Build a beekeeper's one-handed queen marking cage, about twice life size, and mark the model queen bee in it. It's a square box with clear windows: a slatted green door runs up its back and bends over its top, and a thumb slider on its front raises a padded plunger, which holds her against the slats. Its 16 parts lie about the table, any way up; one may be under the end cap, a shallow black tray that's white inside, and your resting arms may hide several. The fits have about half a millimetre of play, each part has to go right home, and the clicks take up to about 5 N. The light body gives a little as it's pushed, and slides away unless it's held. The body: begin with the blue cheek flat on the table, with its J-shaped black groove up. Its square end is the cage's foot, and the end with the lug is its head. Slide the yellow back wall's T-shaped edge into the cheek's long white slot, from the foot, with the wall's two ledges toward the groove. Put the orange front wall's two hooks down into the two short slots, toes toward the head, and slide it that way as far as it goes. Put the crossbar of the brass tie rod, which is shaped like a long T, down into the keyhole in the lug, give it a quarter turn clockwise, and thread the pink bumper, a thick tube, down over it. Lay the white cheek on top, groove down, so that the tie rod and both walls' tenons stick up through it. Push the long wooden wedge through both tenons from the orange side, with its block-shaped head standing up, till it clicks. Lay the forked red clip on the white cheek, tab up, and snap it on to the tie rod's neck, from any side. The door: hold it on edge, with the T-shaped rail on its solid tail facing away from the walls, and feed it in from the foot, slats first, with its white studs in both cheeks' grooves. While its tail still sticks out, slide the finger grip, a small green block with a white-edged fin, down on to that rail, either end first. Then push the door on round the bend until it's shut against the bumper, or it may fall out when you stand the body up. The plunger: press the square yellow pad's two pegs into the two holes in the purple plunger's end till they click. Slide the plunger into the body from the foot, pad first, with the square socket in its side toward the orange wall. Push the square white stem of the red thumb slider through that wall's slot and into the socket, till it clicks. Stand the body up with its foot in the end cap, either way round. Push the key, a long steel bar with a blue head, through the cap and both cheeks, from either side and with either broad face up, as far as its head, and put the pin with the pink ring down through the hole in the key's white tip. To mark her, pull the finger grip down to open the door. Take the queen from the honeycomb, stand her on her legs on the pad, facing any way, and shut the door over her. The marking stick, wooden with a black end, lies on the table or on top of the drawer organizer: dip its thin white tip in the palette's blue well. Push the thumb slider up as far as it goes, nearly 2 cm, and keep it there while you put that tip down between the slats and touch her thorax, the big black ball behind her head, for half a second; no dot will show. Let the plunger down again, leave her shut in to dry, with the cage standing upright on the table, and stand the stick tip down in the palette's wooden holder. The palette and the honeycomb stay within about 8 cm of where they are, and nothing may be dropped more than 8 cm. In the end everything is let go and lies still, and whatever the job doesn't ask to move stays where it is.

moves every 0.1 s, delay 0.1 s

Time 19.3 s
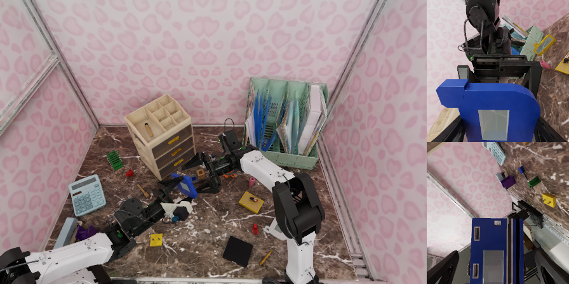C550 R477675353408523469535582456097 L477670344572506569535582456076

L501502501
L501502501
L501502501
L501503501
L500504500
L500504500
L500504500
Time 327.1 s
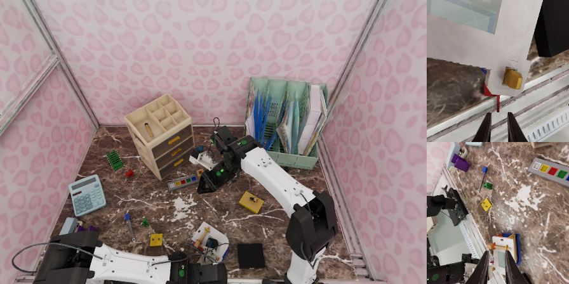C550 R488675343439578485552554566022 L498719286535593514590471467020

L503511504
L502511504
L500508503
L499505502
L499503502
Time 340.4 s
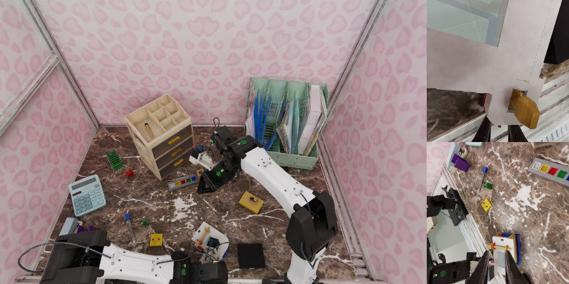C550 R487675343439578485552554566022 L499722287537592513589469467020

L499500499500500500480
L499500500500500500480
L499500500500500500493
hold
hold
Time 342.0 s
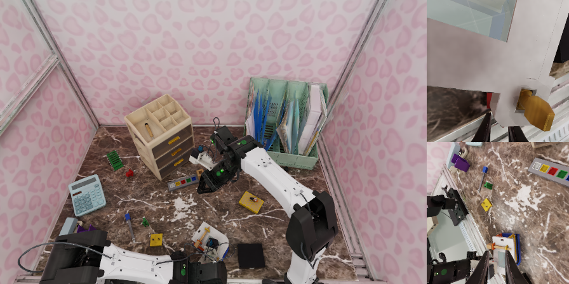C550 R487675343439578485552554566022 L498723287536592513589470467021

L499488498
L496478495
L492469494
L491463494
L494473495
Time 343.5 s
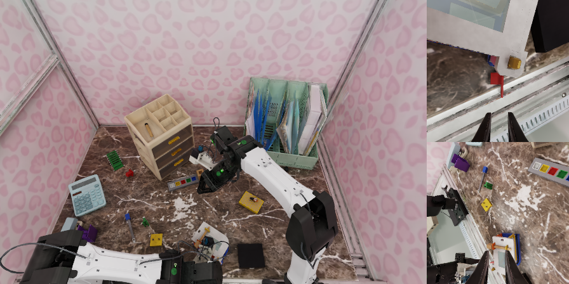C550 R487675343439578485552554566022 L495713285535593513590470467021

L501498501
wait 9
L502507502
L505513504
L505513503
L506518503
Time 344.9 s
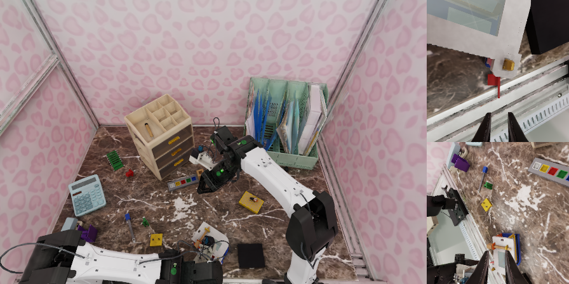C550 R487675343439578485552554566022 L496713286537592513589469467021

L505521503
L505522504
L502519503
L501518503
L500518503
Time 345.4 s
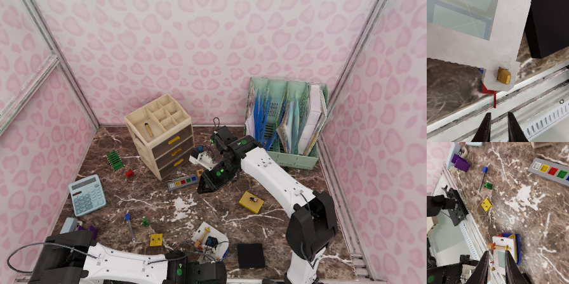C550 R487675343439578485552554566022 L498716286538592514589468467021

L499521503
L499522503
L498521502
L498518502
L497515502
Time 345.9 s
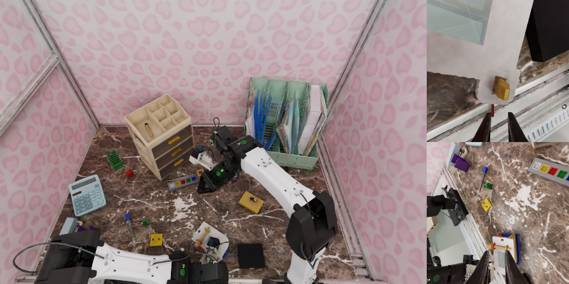C550 R487675343439578485552554566022 L500719287538591514589468467021

L496514502
L495514501
L495514501
L495512501
L497507500
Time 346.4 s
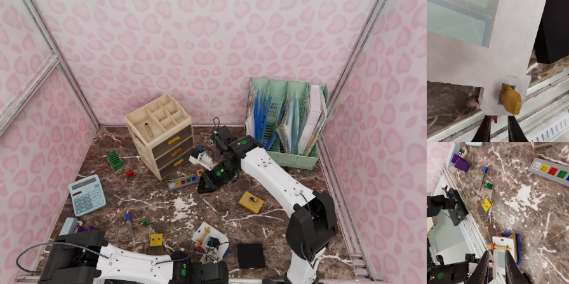C550 R487675343439578485552554566022 L499721287537592514589469467021

L500502499
hold
hold
L499501499500500500479
L499500499500500500479
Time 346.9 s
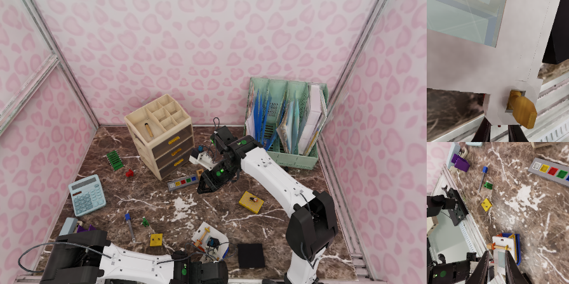C550 R487675343439578485552554566022 L499722287536592513589470467014

L499501499500500500494
hold
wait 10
L498500500500500500520
L498500500500500500520
L499500500500500500514
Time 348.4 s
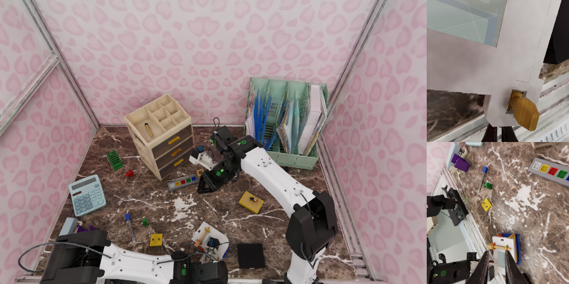C550 R487675343439578485552554566022 L499723287536592513589470467014

L503497500
L503496500
L503496500
L500487498
L496477496
L492468495
L491463495
L493473497
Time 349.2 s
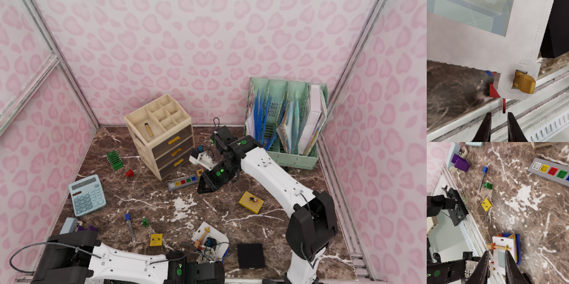C550 R487675343439578485552554566022 L497718286537592513589469466020

L494486499
L495495499
L497497499
L500496500
L501495501
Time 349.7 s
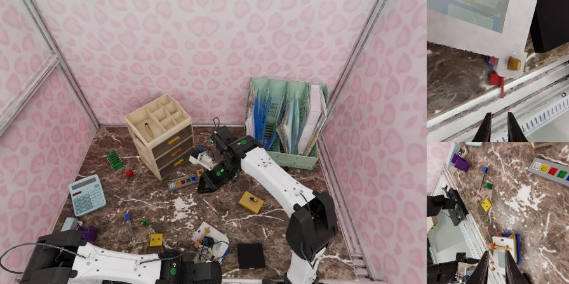C550 R487675343439578485552554566022 L495714285536592513589470466020

L502495501
L501497501
L501498501
L501498501
L501499501
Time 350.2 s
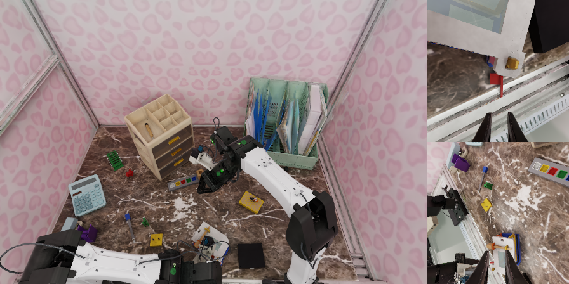C550 R487675343439578485552554566022 L495713286536592513589470467020

hold
hold
hold
hold
L501499500
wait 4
L504506502
L506513503
L506513503
L505518503
L504520503
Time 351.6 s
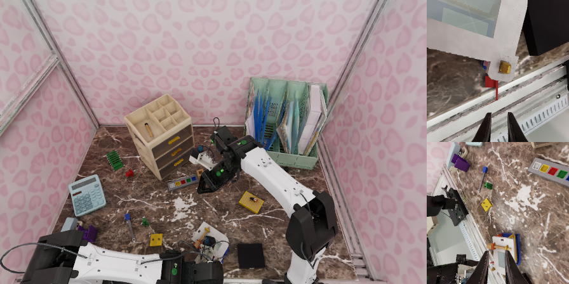C550 R487675343439578485552554566022 L497713286538591513589468467020

L503521503
L501519503
L499518504
L498518504
L498521504500500503500
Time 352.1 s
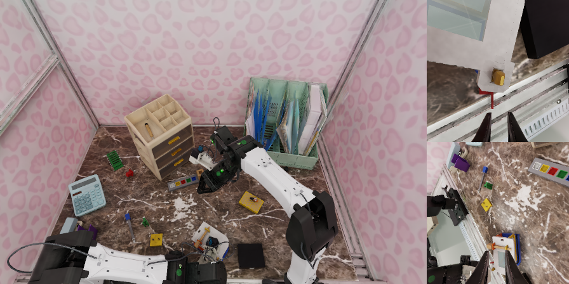C550 R487675343439578485552554566022 L499716286540591514588467467020

L497523503499500504500
L496522503499500504500
L495519503499501504500
L494516502499501503500
L493515501499501504500
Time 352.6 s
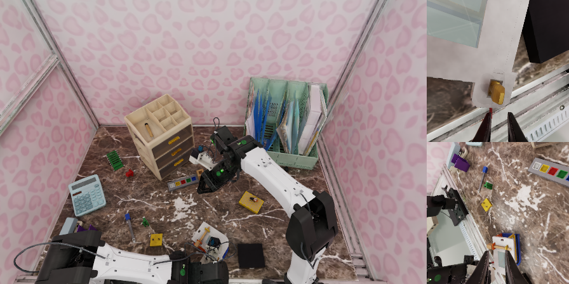C550 R487675343439578485552554566022 L501719287540591514588467467020

L493515501499501504500
L492515500499501504500
L492515500499501504500
L492513500499501504500
L495508500
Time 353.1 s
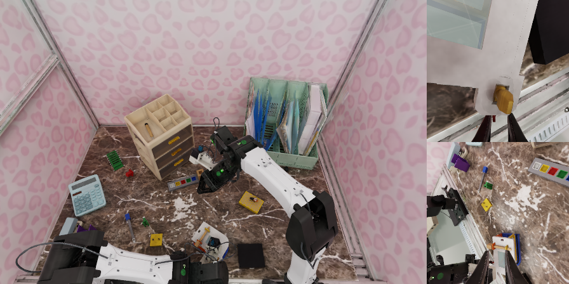C550 R487675343439578485552554566022 L500721287538591514589468467020

L498503499
hold
hold
L500500500500500500480
L500500500500500500480
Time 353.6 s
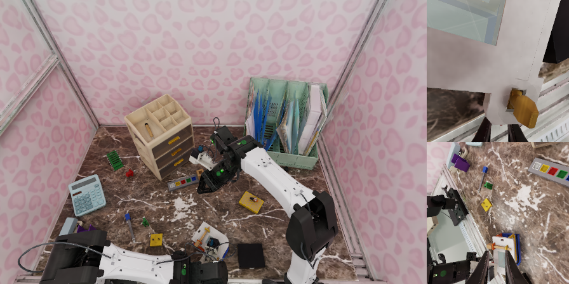C550 R487675343439578485552554566022 L499722287537592513589469466014

L500500500500500500493
hold
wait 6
L500500500500500500520
L500500500500500500520
L500500500500500500515
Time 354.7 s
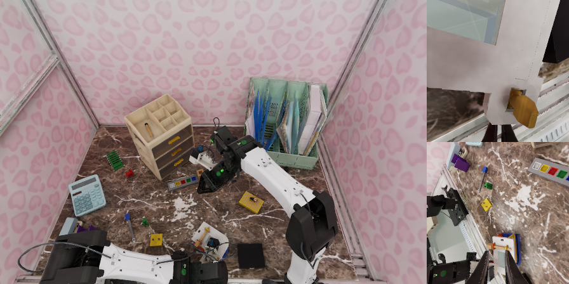C550 R487675343439578485552554566022 L499722287537592513589469466013

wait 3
L496490498
L493481496
L489472494
L488464493
L491471495
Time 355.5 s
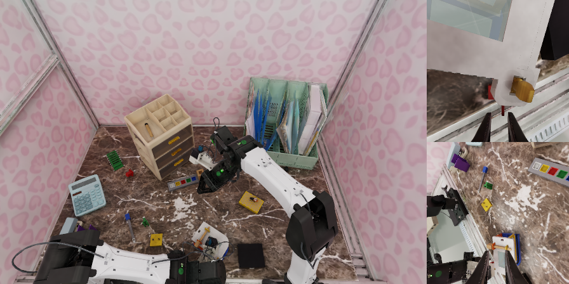C550 R487675343439578485552554566022 L497719287536592513589470466021

L495481496
L498489498
L500491498
L502490498
L503490499
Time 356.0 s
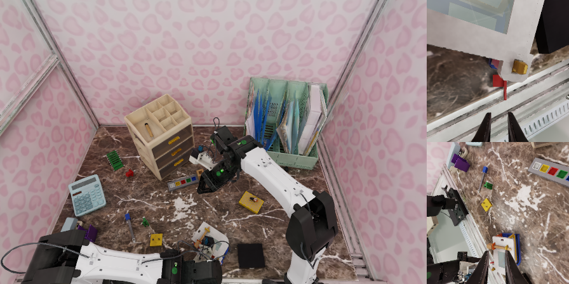C550 R487675343439578485552554566022 L494715286535593512589471466021

L503490499
L502492500
L501495501
L501498501
hold
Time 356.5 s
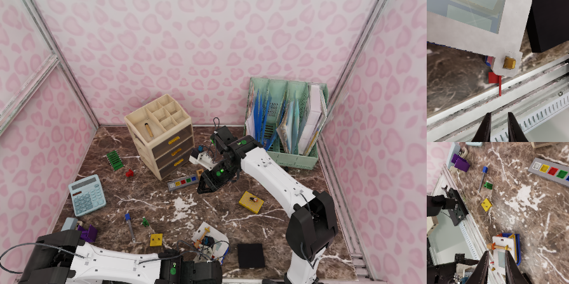C550 R487675343439578485552554566022 L495713285537592513589469466021

hold
hold
hold
R501500501 L500501500
R502500502500501500500 L501501501
R502500501
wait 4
L503508501
L505514503
L505514502
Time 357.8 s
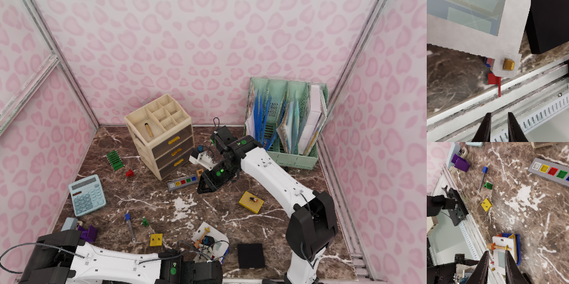C550 R487675343439578485552554566022 L496713286537592513589469467021

L504515503
L504515503
L503516504
L500515503
L499514503
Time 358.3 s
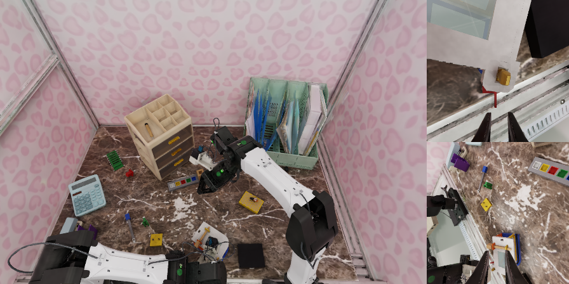C550 R488675343439578485552554566022 L499717286537592513589469467021

L499514502
L498517502
L497518502
L497516502
L495514502
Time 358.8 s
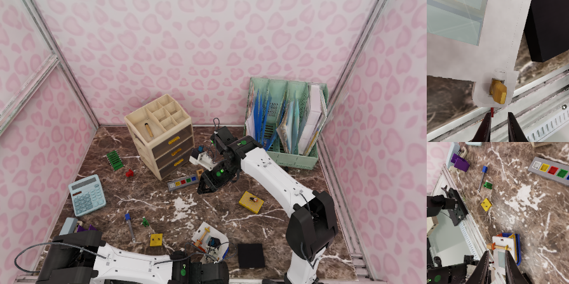C550 R488675343439578485552554566022 L500719287538591513589468467021

L494511502
L493510501
L493510501
L492510501
L492510501
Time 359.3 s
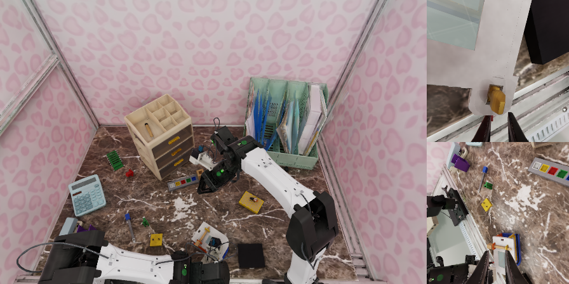C550 R488675343439578485552554566022 L501720287539591514588467467021

L493509500
L497506499
L499502499
hold
hold
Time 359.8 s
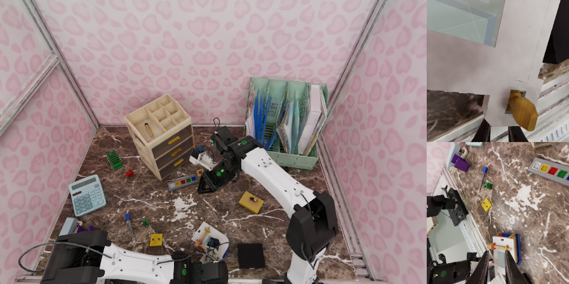C550 R488675343439578485552554566022 L499722287537592513589470466021

L500500499500499500479
L500500500500499500479
L500500500500499500493
hold
hold
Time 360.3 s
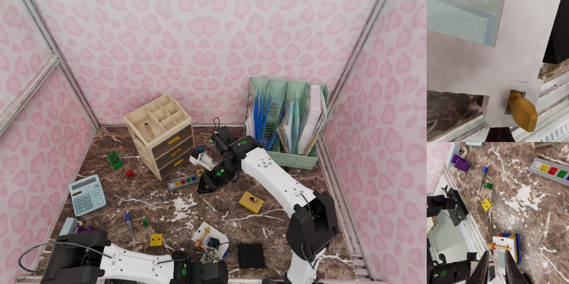C550 R488675343439578485552554566022 L499722287537592513589469466002

hold
hold
hold
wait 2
L500500500500500500520
L500500500501500500520
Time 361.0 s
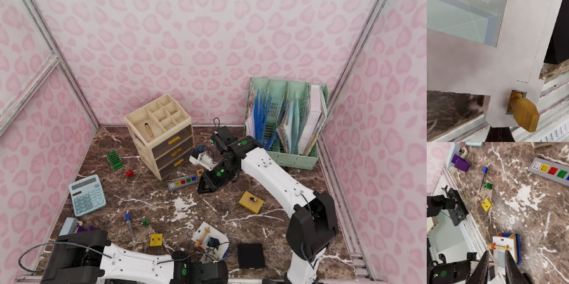C550 R488675343439578485552554566022 L499722287537592513589469467004

L500500500501500500515
hold
hold
hold
L496490498
L492480496
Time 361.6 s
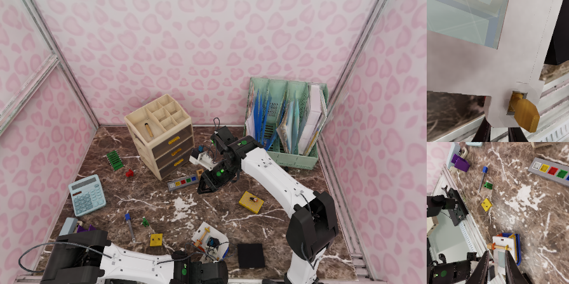C550 R488675343439578485552554566022 L499722287537592514589469467021

L489471494
L488463494
L491471496
L495481498
L498489498
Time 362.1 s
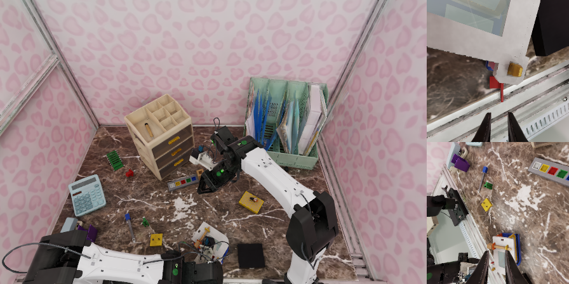C550 R488675343439578485552554566022 L495715286536592514589470467021

L500491498
L503490499
L504490499
L504491500
L502495500
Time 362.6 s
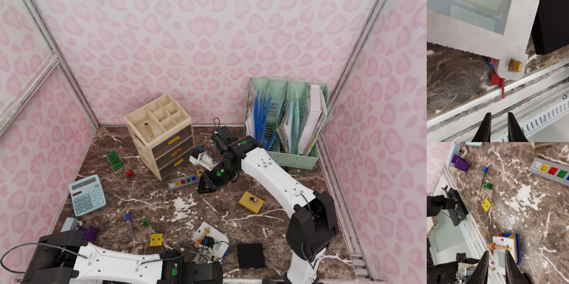C550 R488675343439578485552554566022 L495714286536592514590470467021

hold
hold
hold
hold
R500500501
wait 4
L503507502
L505513503
L505513503
L505518502
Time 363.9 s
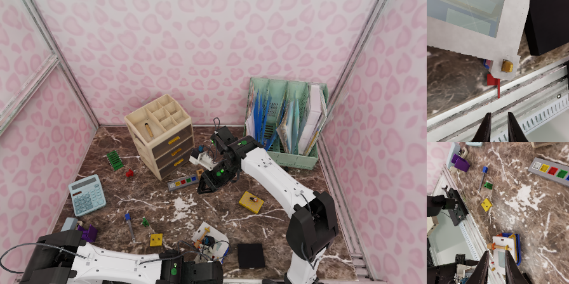C550 R488675343439578485552554566022 L496713286537592514589469467021

L504519503
L504520503
L501518503
L500517503
L499517504
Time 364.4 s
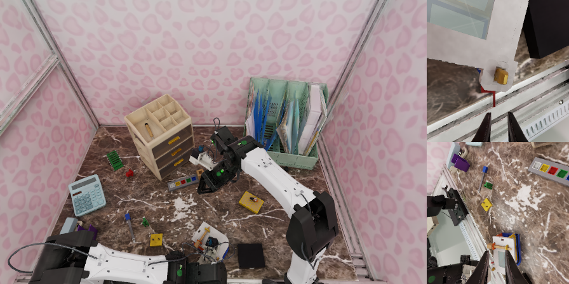C550 R488675343439578485552554566022 L499716286538591514589468467021

L499519504
L498520504
L498520503
L497517503
L496514502
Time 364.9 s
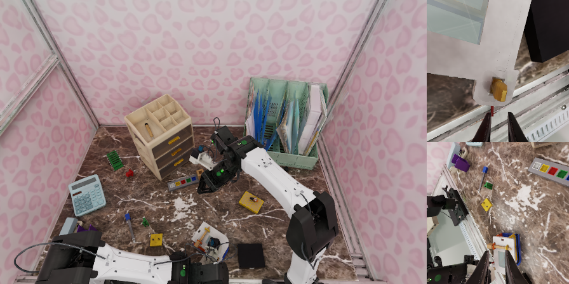C550 R488674343439578485552554566022 L500719286538591514589468467021

L494512502
L494512502499501503500
L494512502499501503500
L494512502499501503500
L494511500
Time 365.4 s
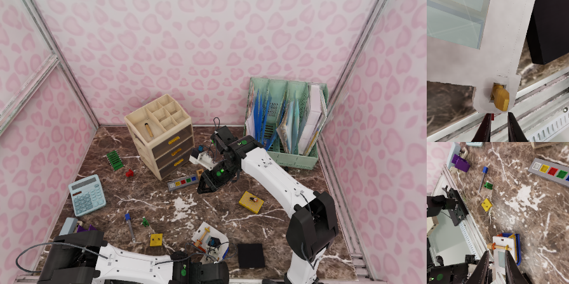C550 R488674343439578485552554566022 L500720287538591515589468467021

L496507499
L499502499
hold
hold
L500500500500500500479
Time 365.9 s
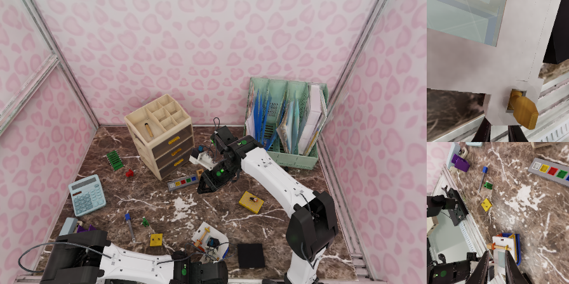C550 R488675343439578485552554566022 L499722287537592513589470466021

L500500500500499500479
L500500500500499500493
hold
hold
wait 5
L500500500500500500520
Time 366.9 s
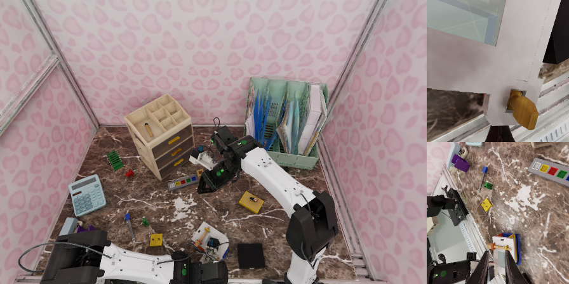C550 R488675343439578485552554566022 L499722287537592513589469467002

L500500500500500500520
L500500500500500500515
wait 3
L496490498
L493480495
L489471494
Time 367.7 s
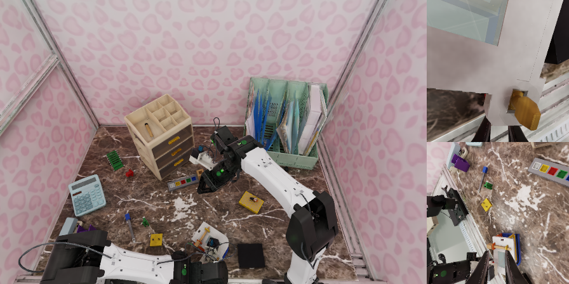C550 R488675343439578485552554566022 L499722287536592513590470467021

L488463495
L492470496
L496481498
L498490499
L499492499
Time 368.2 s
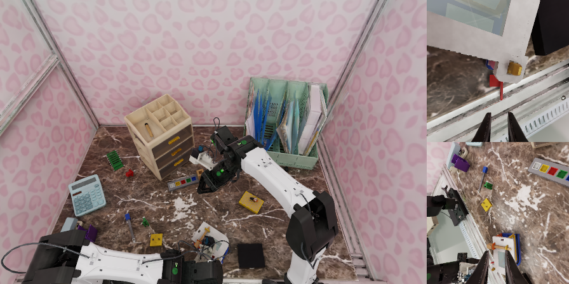C550 R488675343439578485552554566022 L495715286536592513590469468021

L501491499
L502491499
L503491500
L503492500
L502495500
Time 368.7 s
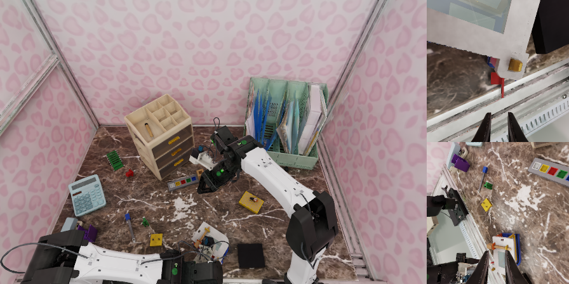C550 R488675343439578485552554566022 L495714286536593513590470467021

L501498500
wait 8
L502506502
L505513504
L505513503
L505518503
